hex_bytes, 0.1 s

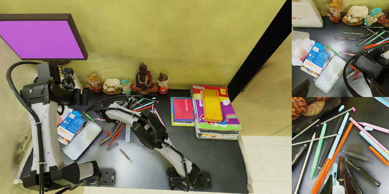R -103 846 429, 47 74 49, 70 3 -71, 16. L -313 596 373, 1 88 47, 100 -1 1, 92. Camera 906, -2 84 53, 100 2 0

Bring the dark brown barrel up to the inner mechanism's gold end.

7E680381E7FF8027F7D69800800800800800800000
